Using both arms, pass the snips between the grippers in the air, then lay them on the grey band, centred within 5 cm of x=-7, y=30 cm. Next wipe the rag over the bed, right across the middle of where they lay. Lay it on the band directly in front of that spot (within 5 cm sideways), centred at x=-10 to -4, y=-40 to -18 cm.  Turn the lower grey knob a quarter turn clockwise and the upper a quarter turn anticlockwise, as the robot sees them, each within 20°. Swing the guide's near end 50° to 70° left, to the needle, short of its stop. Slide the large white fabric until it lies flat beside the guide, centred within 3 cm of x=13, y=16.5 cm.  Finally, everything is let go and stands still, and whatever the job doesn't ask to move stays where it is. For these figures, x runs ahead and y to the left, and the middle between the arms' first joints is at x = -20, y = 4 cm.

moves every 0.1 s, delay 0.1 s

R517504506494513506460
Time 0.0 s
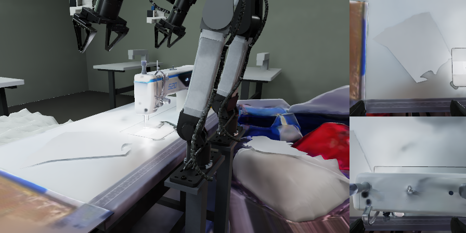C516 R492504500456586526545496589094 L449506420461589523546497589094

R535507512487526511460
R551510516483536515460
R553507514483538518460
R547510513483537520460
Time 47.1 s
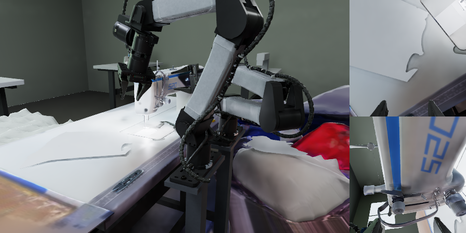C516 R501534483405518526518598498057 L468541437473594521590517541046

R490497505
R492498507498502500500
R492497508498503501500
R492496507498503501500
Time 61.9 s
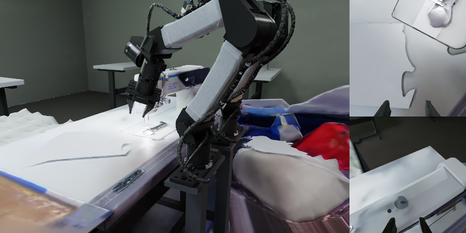C516 R513496521454548575585498553027 L471554443469588535595528513040

L466475488511451487500
L466475485510447486500
L467477482510443484500
L465476484509448487500
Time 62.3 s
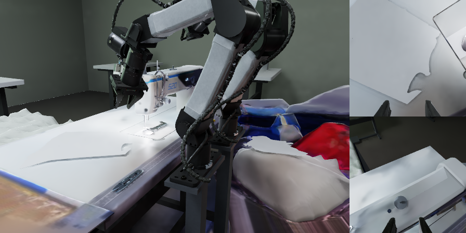C516 R513496521454548575585498553027 L459548441467590529580511559040

L464475485507455490500
L477481489504470494500
L490488491501482496500
L502494492499491498500
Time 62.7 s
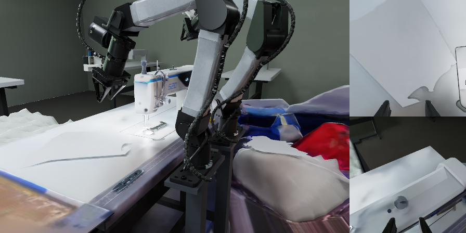C516 R513496521454548575585498553027 L448543439465591523552498586040

L503495492498494499500
L501494494498496500500
L500494494498497500500
L500493495
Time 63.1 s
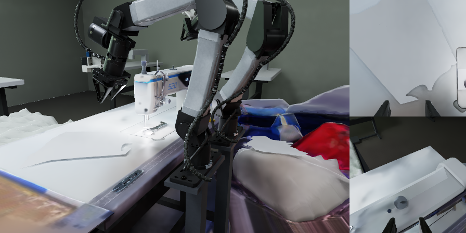C516 R513496521454548575585498553027 L449543438466592521547497588040

L499494497
L500497498
L500498499
hold
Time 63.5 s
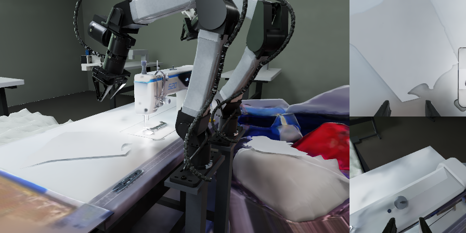C516 R513496521454548575585498553027 L449542437466592520546498589040

L499498500
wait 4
L487519505497500493500
L474539509493500485500
L465558512489501478500
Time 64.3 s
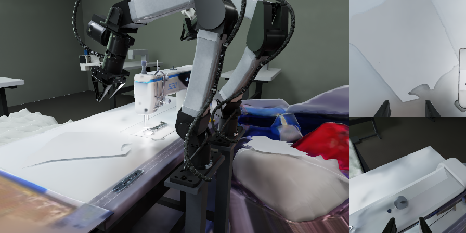C516 R513496521454548575585498553027 L446543437468593518545498589040

L466569512487501473500
L473566510488502475500
L477560509490502477500
L490553503493502483500
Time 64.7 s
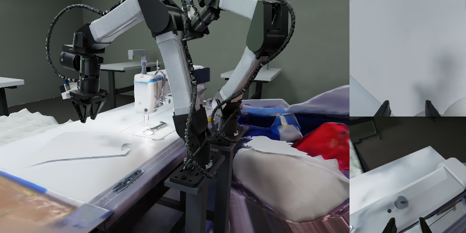C516 R513496521454548575585498553027 L432563442490599506544500590040

L502549499495502487500
L511544496497501491500
L510542498498501494500
L510544497499501495500
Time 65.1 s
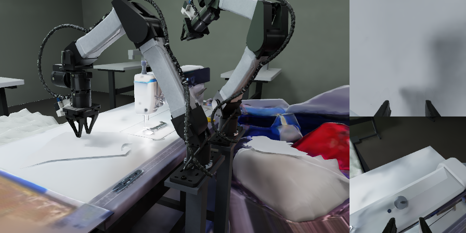C516 R513496521454548575585498553026 L428574443498600501544500590040

L510544498499501495500
L509534498499501495500
L508524498499501495500
L510522497499501495500
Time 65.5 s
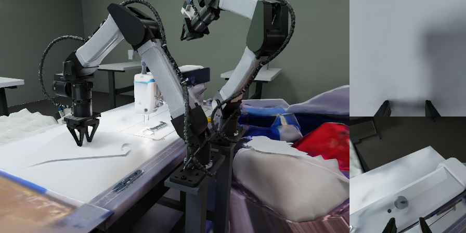C516 R513496521454548575585498553026 L429581443498600501544500590040

L510522497499501495500
L510522497498501495500
L510522498498501495500
L510521497498501495500
L510521497499501495500
L520524494496501490500
L529526489494501485500
L539527485491501480500
L546527482489501476500
L556527478490501477500
L565526474490501478500
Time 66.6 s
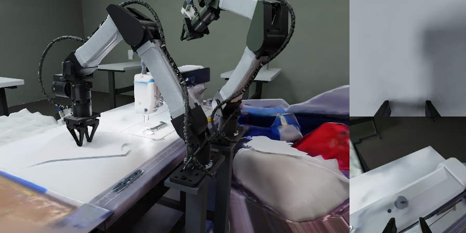C516 R513496521454548575585498553026 L429581443500600500544500590040

L564526475490501479500
L568525473490501478500
L568526472490501477500
L563525473490501478500
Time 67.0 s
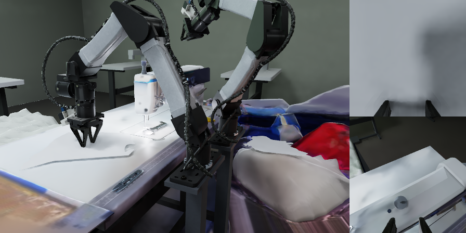C516 R513496521454548575585498553026 L432581441498600501544500590040

L565524473489501477500
L561525475489501477500
L562524475489500477500
L563523474489500477500
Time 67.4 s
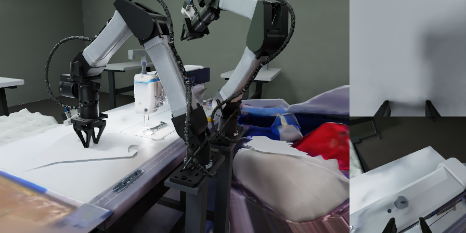C516 R513496521454548575585498553026 L435581440498600502544500590040

L564523474489500477500
L564523474489501477500
L563523474489501477500
L563523475489501477500
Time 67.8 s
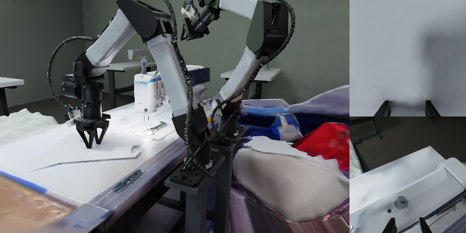C516 R513496521454548575585498553026 L438581438498600502544499590040

L562522475489501477500
L560522476489501476500
L558522477489501476500
L557523477489501476500
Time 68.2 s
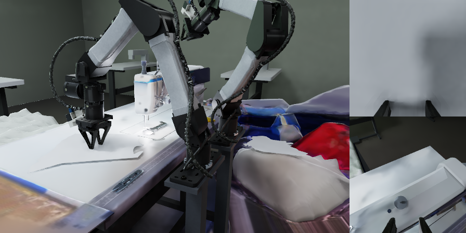C516 R513496521454548575585498553026 L440581438498600502544499590040

L558523477489501476500
L557523477489501476500
L557522477489501477500
L556522477489501477500
L556522477489501477500
L556522477489501477500
L556522477489501477500
L556522480490501478500
L557522483490501479500
L557522486490501480500
L556521489491500480500
L555522491492501480500
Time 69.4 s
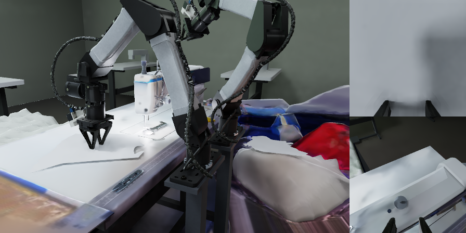C516 R513496521454548575585498553026 L440581438496600501544501590040

L555523490492501480500
L554523489492501479500
L553523489493501479500
L553523489493502479500
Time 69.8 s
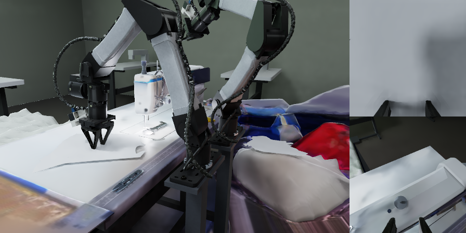C516 R513496521454548575585498553026 L441581438496600500543502590040

L553523489493502479500
L553523489493502479500
L553523489493502479500
L552523489493502479500
L526513495496501489500
L500503500500500500500
L501495501
L502487501
L505468501
L504450502
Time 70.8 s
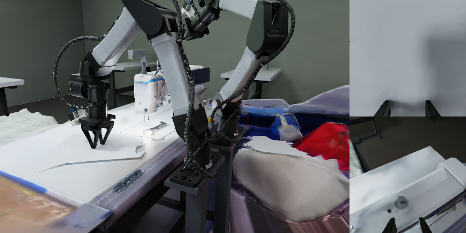C516 R513496521454548575585498553026 L441580438496600500543502590040

L510435499502501503500
L517428495504501506500
L527428489506502510500
L531431487508502513500
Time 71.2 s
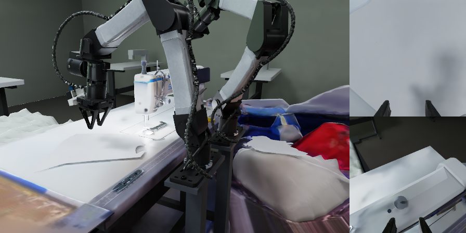C516 R513496521454548575585498553026 L440562439488599504543502590040

L533435486509503515500
L534440485509503515500
L531442485509503515500
L529444486510503515500
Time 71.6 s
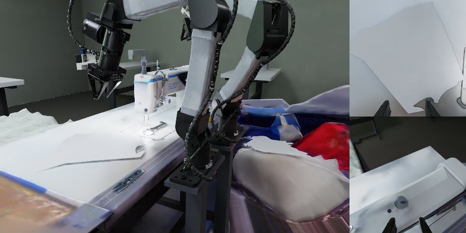C516 R513496521454548575585498553026 L448537434467593516544500590040

L522466490506502509500
L515486495503502503500
L508501499
L505505501499502497500
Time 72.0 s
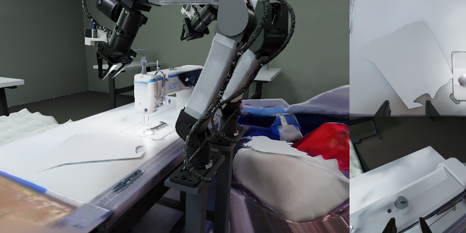C516 R513496521454548575585498553026 L453525431455587523544499590040

L504505501499502497500
L504504501499502498500
L504503501
L503502501
